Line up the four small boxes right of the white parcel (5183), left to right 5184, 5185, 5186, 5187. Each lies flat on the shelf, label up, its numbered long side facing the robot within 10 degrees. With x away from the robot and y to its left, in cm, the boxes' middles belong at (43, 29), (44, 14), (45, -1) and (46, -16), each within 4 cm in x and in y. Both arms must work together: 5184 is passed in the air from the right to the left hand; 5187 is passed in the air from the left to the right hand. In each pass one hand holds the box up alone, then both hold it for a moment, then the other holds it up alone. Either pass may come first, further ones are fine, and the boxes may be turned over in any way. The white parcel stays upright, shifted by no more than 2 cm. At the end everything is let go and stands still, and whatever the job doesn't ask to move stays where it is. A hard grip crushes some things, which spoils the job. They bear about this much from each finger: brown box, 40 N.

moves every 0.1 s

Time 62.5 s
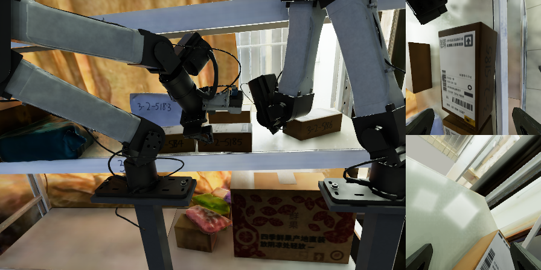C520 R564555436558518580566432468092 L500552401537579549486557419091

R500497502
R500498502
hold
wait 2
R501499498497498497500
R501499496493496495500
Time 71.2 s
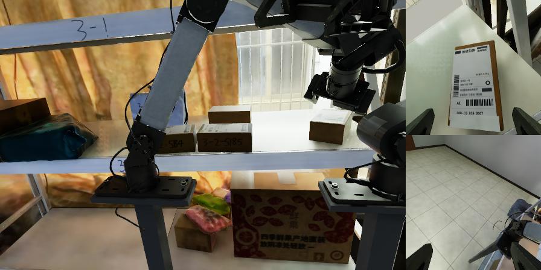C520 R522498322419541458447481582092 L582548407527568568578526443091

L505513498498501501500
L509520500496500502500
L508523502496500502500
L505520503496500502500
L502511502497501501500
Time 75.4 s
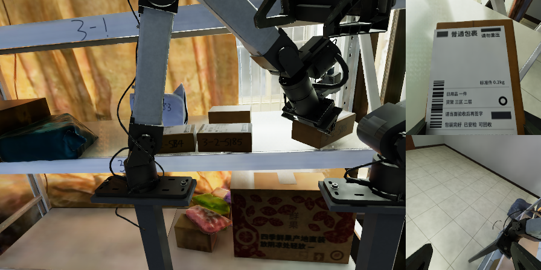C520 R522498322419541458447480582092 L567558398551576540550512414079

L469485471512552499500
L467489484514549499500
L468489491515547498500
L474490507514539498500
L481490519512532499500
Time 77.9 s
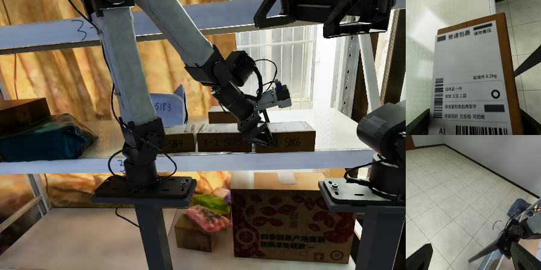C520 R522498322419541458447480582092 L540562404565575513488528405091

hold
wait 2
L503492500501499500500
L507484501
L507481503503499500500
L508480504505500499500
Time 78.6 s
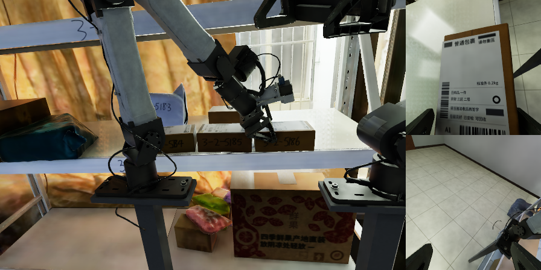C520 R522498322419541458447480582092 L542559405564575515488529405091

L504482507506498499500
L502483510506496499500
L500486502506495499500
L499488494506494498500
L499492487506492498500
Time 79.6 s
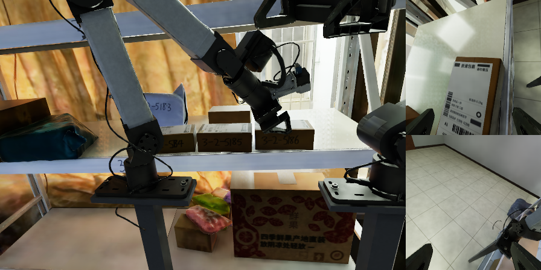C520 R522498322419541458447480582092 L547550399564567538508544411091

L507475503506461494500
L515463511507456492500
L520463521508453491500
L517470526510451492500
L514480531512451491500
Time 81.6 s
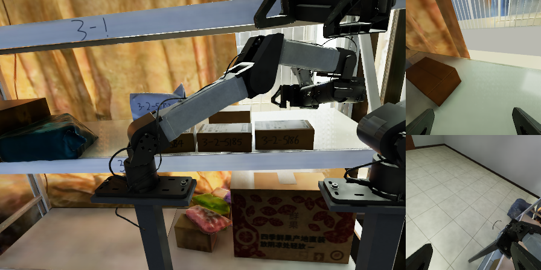C520 R522498322419541458447480582092 L560549448459529586591520537091

L466530511500479477500
L456529507499478484500
L444527509500479496500
L437521511500481503500
L445511512502485505500
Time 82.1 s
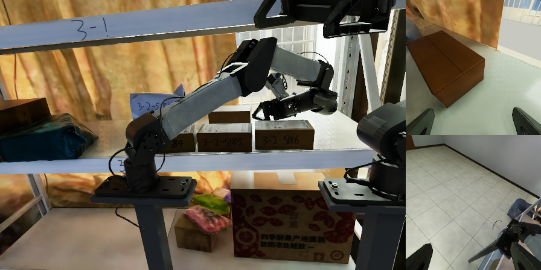C520 R522498322419541458447480582092 L541562453441538571579507561091

L454503510502489505500
L474493506503494502500
L487489502503498501500
L495485500
L496484500
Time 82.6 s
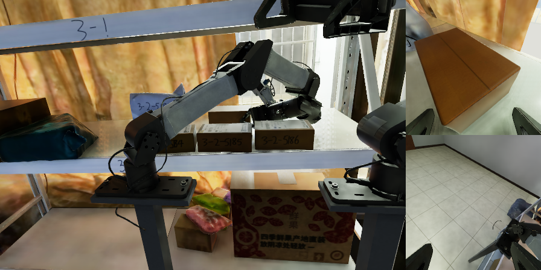C520 R522498322419541458447480582092 L533566455435536566573509567091

L497484500
L497484500
L498486501
L498491501
L498497500
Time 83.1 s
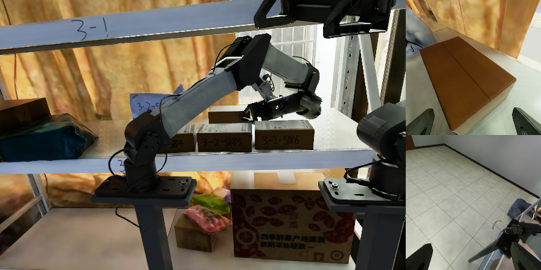C520 R522498322419541458447480582092 L533562455435535568574506567091

hold
hold
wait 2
L499500505498501503500
L498499510498502505500
L496498518498502506500
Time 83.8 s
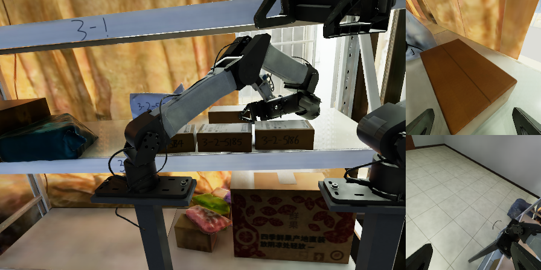C520 R522498322419541458447480582092 L532561456435533568574509567091

L495498524499502507500
L494499529500502506500
L493503531500502507500
L491506530499501509500
L490506529499500509500
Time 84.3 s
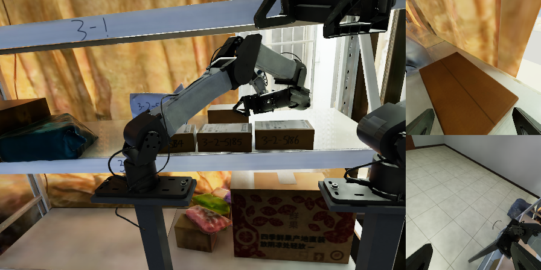C520 R522498322419541458447480582092 L528557467433529569574511567091

L492511525499500508500
L492516520499500507500
L496518512498500504500
L498519507498500503500
L501520501498500501500
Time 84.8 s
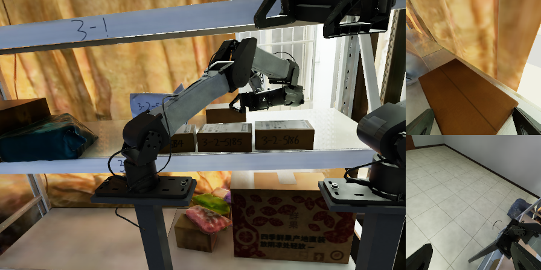C520 R522498322419541458447480582092 L526556472432526569573512568091

L503520498
L505520493497500500500
L507520490497501500500
L506520492
L506520493497501500500
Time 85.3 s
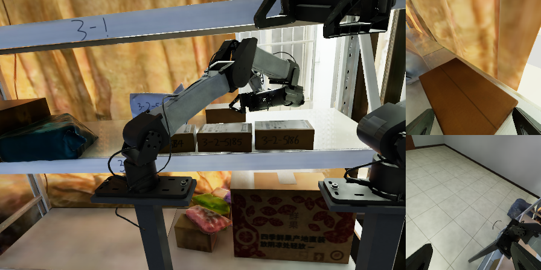C520 R522498322419541458447480582092 L526556472432526569573511568091

L505520494497501500500
L504519494497500500500
L504517495497500500500
L505515496
L505515497
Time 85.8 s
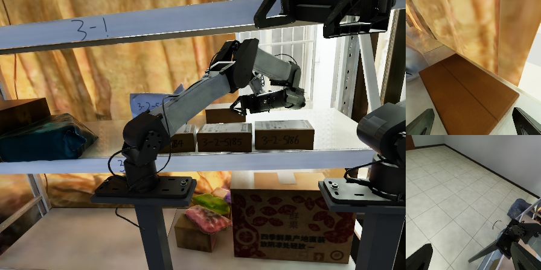C520 R522498322419541458447480582092 L526558470432527568573512567091

L503512498
L501507500
L500502501
hold
hold
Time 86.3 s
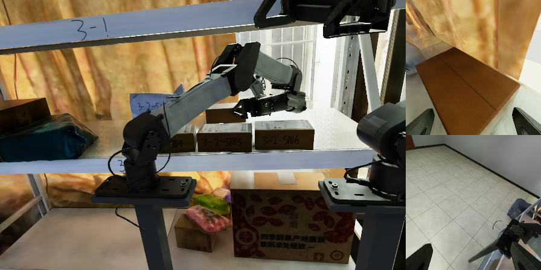C520 R522498322419541458447480582092 L527561470432528568573513567091

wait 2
L507498497502501497500
L514496493504502494500
L522494488506503492500
L526491485507503490500
L533487483509505488500
L537486483509506487500
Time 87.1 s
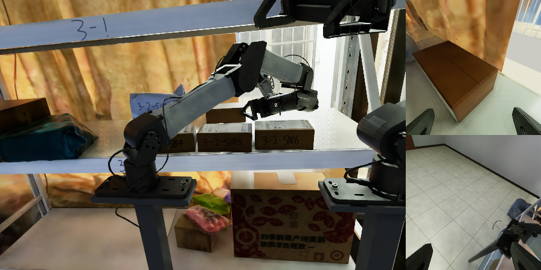C520 R522498322419541458447480582092 L535560466438529573576502564091

L537485492512505484500
L536480503516504480500
L520486517516500481500
L504493523514497486500
L494494524511496490500
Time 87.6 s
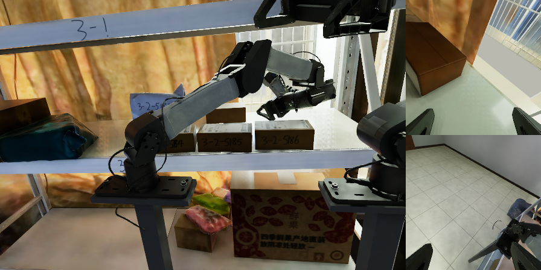C520 R522498322419541458447480582092 L551558468450529582574466557091

L487497523509495493500
L485497514504496499500
L489491507502498502500
L494490502
L494490501
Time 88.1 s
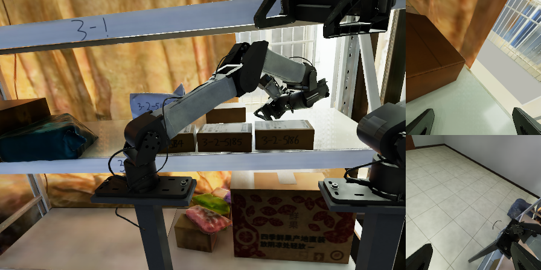C520 R522498322419541458447480582092 L548559472449528581570459558091

L494490501
L494490501
L496487502
L498486502
L498487503
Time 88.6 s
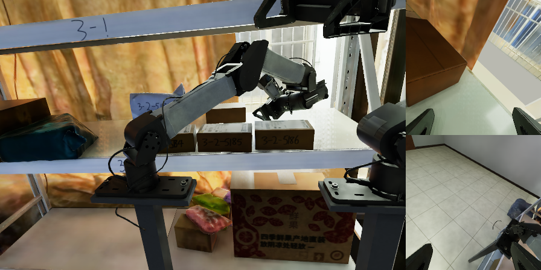C520 R522498322419541458447480582092 L547559472448526581571461558091

L499491502
L499496501
hold
L500503499
L500503499
L500503499
L500503499
L500502500
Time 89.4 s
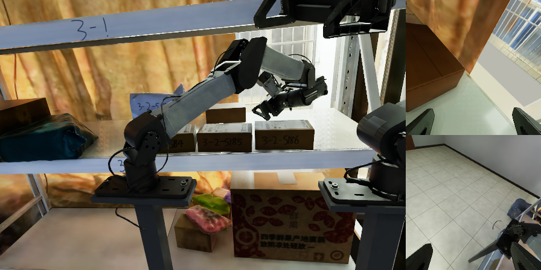C520 R522498322419541458447480582092 L547557473448526582571460558091

hold
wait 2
L496502501498499501500
L490504503496498503500
L484505505494497505500
L480506506494496506500
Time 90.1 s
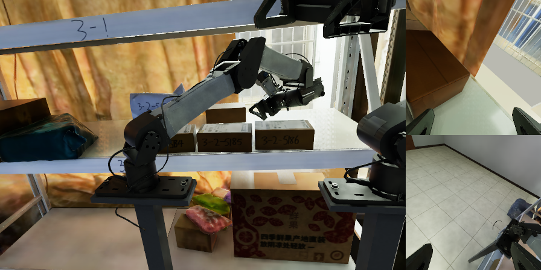C520 R522498322419541458447480582092 L543557473445526579572467561091

L476509505492496507500
L475511502491496509500
L472513500488496511500
L471514499488496512500
L472515498488496512500
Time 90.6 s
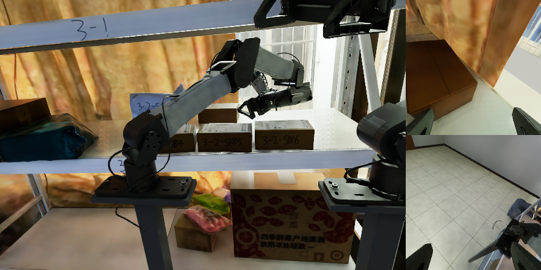C520 R522498322419541458447480582092 L532558473437528573572485568091

L473515497488496512500
L477514497489496510500
L481515497491497509500
L489516498494498505500
L494516499496499503500
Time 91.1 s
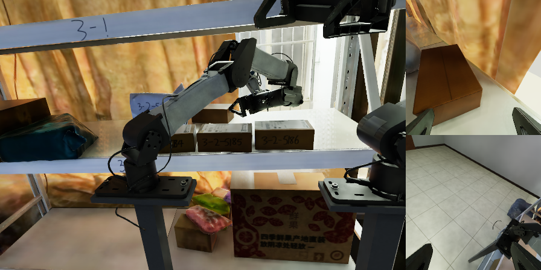C520 R522498322419541458447480582092 L525557473432528568570499571091

L498515498497499502500
L501515498498500501500
L506514500501500498500
L510513501503501496500
L509513500502501497500
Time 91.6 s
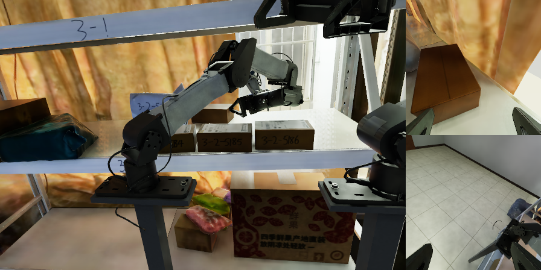C520 R522498322419541458447480582092 L526557473432528568570497571091

L506513499
L504512498
L503512498
L503512499
L504512499
L503512498
L503511498
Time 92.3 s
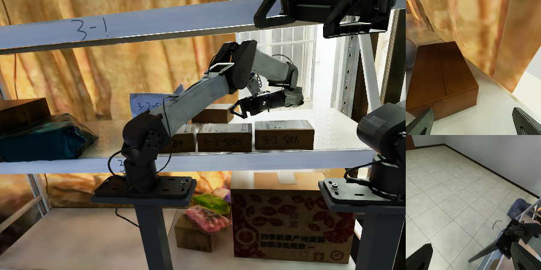C520 R522498322419541458447480582092 L526559473432528568570497571091

L502507498
L502503499
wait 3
L504493498498503504500
L509485497495505509500
L510477496493508515500
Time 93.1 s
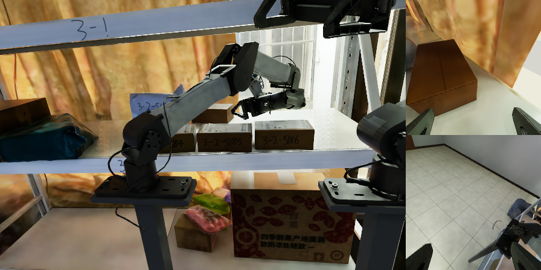C520 R522498322419541458447480582092 L528559472433528569572502569091

L511471497492509518500
L497469503490506520500
L486464511490503520500
L470470522495497513500
L456476531500492506500
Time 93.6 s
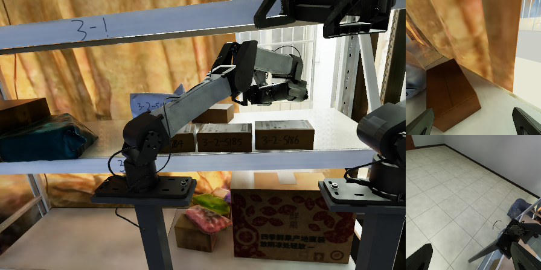C520 R522498322419541458447480582092 L527550474432523569573522564091

L449481534506488499500
L450480531510487494500
L455478522512487490500
L458477515514487487500
L458478509514485484500
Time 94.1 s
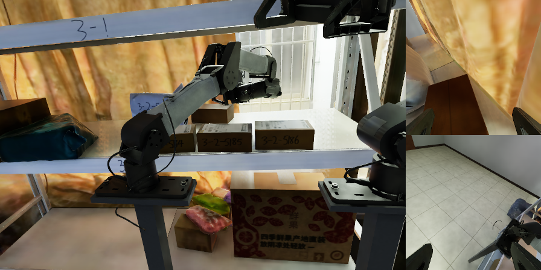C520 R522498322419541458447480582092 L509550483423523559563515576091

L455480504513483481500
L459484497512482480500
L464487491510483480500
L475490488508486483500
L482492487506489486500
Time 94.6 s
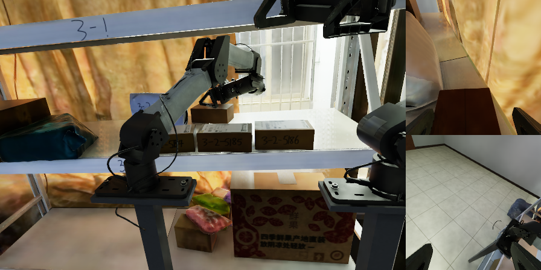C520 R522498322419541458447480582092 L496551482417534545546494589091

L488490492505493490500
L491487495504495494500
L491484498503497496500
L492483500504498496500
L492482500503498497500
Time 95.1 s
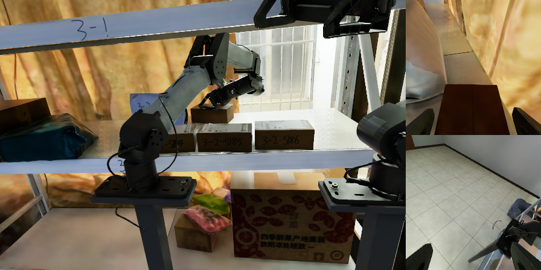C520 R522498322419541458447480582092 L495552480418538543542490590091

L492481500502498498500
L493483501503498498500
L496489500
L499494500
hold
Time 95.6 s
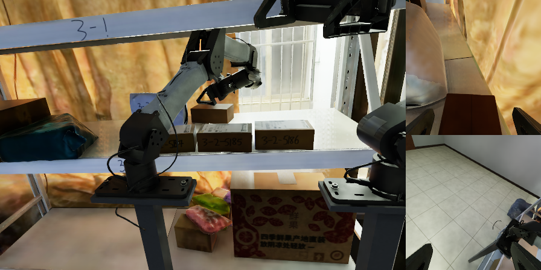C520 R522498322419541458447480582092 L493547480418539542540486591091

L500502499
L501502500
L500502500
L501502500
L501502500
L501502500
L501502500
L501502500
L501502500
L505512496495501497500
L510522492491501493500
L513525490489501494500
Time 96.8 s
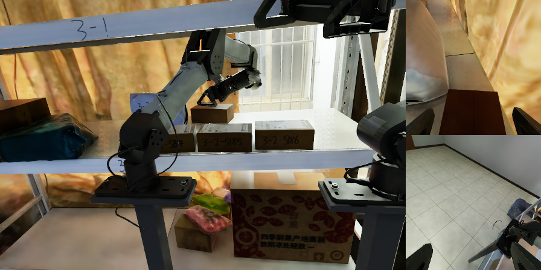C520 R522498322419541458447480582092 L493550480419543540539488591091

L516522490489502495500
L515515496493503496500
L512512500494502497500
L507515501496502497500
L504519501497501498500
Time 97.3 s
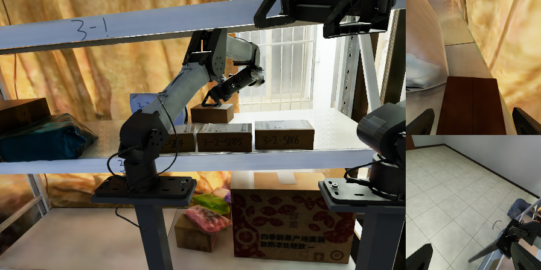C520 R522498322419541458447480582092 L497552479423550539539488591091

L504522498494501498500
L506518497492501497500
L511523494490502494500
L515527493489502492500
L515529491489503493500
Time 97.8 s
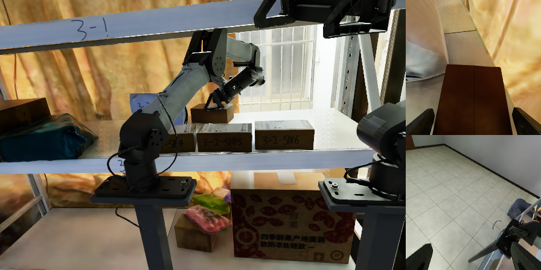C520 R522498322419541458447480582092 L500556478427558536538491592091

L516529491490503493500
L513524492492503496500
L508520493493502499500
L504517495495502501500
L503516496496502501500
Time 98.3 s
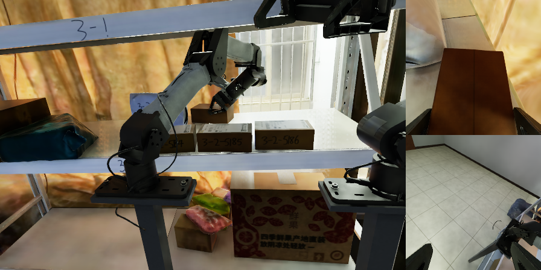C520 R522498322419541458447480582092 L503559477431564534538491592091

L503515496496502502500
L502515496496502502500
L502512497496502502500
L501511497497501502500
L500508498498501501495
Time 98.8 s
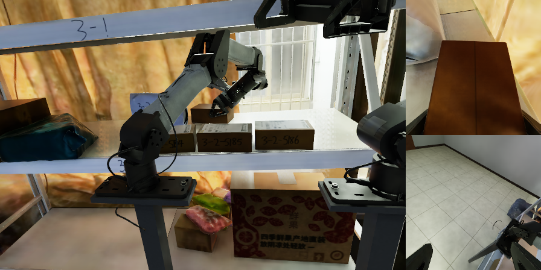C520 R522498322419541458447480582092 L504563476431564533540495592090

L500503499499500500495
L500499500500500500490
L500498501501500500490
L500498501501500499490
L500498501501500500490
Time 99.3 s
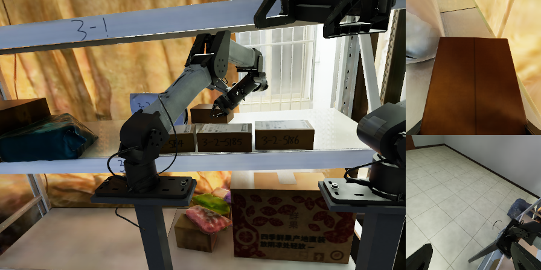C520 R522498322419541458447480582092 L504564476431564533540496592079

L500498500500500500490
L500498500500500500490
L500498501501500500495
L500498501501500500495
L500498501500500500495
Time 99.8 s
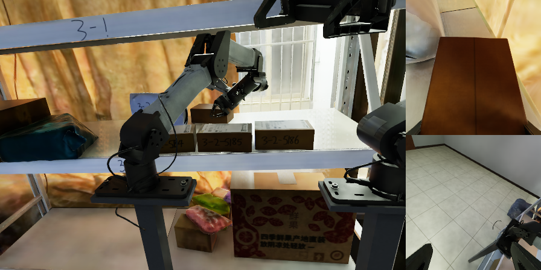C520 R522498322419541458447480582092 L504564476431564533540496592078

L500498500500500500505
L500498501
L500498501
L500498501
L500498501
L500498501
L500498501
L500498501
L500498501
L500498501
L500498501
L500498501
L498491504504500504500
L496483507507501508500
L502481506509504511500
L510486504509506513500
L519488500508509514500
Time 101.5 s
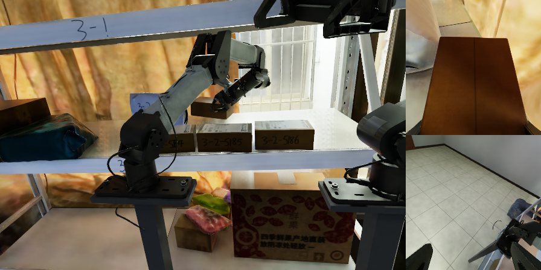C520 R522498322419541458447480582092 L505558477428557540544494589078

L525489499509510514500
L526489497509511514500
L526488497510511513500
L529487495510512513500
L532487493510513513500
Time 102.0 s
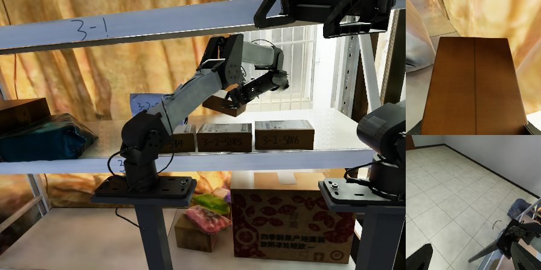C520 R522498322419541458447480582092 L517553475429544555558493581078

L537488488510514513500
L540488485510515513500
L543489481509516512500
L544489479509516511500
L544490475508516511500
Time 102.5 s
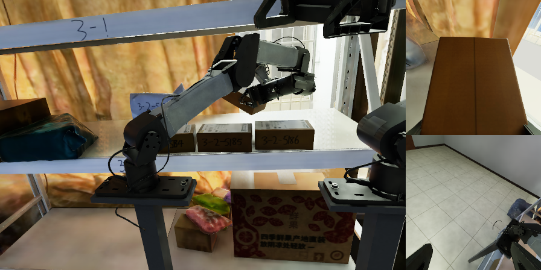C520 R522498322419541458447480582092 L535548466438531572574493567078

L543492472507515510500
L542493470507515508500
L541493470507514506500
L535491471506513505500
L532489472506511503500
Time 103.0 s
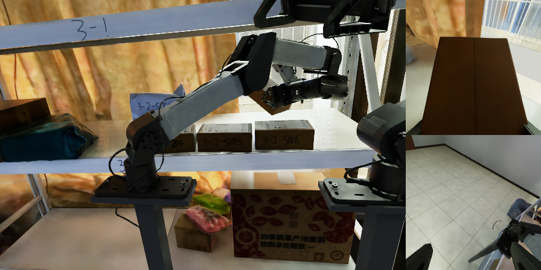C520 R522498322419541458447480582092 L553546453452525584586494551078

L527487473505510502500
L527484474506509499500
L526483472506509497500
L526479471507509494500
L525479469508509490500
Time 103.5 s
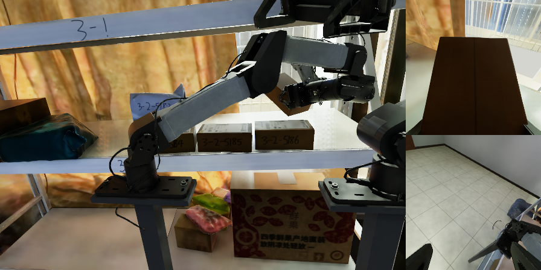C520 R522498322419541458447480582092 L564544441464524590592492539078

L524475468509509486500
L521470466509508480500
L519466464509508475500
L515465459505508469500
L510467455501509467500
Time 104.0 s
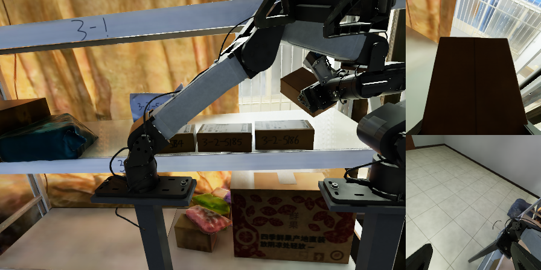C520 R522498322419541458447480582092 L575540427483526595588460526078

L499471456496510467500
L490476459491510467500
R500500500499500500500 L479484469487510471500
R501499499498500500500 L474491476484511472500
R499501500494502499500 L469498482483513474500
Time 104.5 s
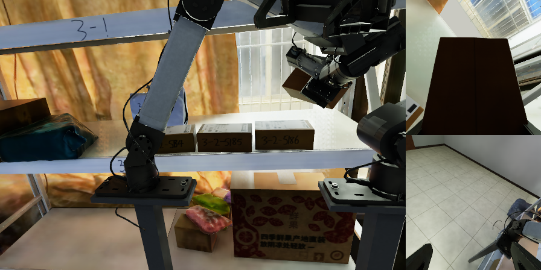C520 R522498322419541458447481582092 L572533413513538592561424523078

R497503501490504498500 L467502485482516477500
R492510509483509497500 L467505489483519478500
R488516517477515496500 L468507493485521478500
R485522528470520496500 L468509499487523478500
R484526534466522497500 L471512500489525478500
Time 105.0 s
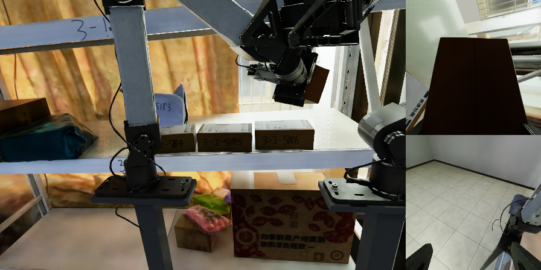C520 R516502330411532466464498593092 L559531411549539578530409527078

R486529541462524498500 L474512502491527478500
R489531543460524499500 L476512503492528478500
R494532548458525500500 L478506506494528479500
R497533550457525501500 L480499506495528479500
R502533553456525503500 L481493508495527481500
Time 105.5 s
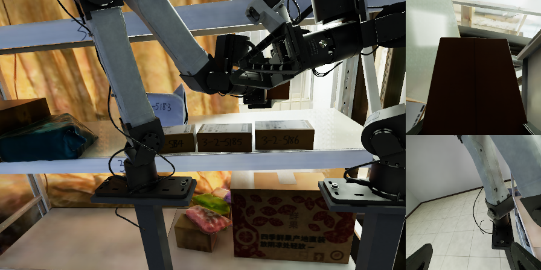C520 R510513352402516492499539592092 L546531422575520563503404527078

R506533554456524505500 L481491509495526482500
R512533555455524505500 L481499509494524485500
R516534555454524506500 L480510509492522489500
R521526557456524509500 L481523504490518494500
R524522558457525511500 L482524500491515496500
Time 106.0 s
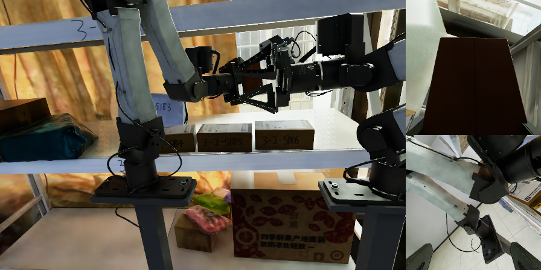C520 R515522377403507524520576561092 L535529434586506550490405529078

R529519560457525513500 L490518493493512497500
R532516560459525516500 L495512490495509498500
R536515562460525518500 L499507488496507498500
R539516562461525520500 L498505490497505499500
R543515564463526522500 L498507491496504499500
